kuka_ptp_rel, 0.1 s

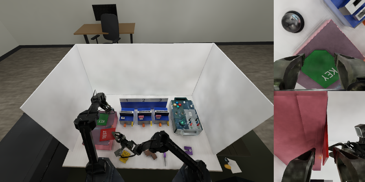R joints 66 50 15 9 -66 -96, 261 260 118, 52 85 0, -1 0 100, 30. L joints 7 24 1 -2 64 -125, 445 343 158, 1 0 -100, -74 -68 0, 61. Camera -123 36 1010, 69 4 -72, 3 -100 -3

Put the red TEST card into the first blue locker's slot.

R: PTP_REL {A1 -0.08, A2 0.02, A3 -0.08, A4 -0.09, A5 -0.07, A6 0.08}
R: GRIP(0.0)
L: GRIP(61.6)
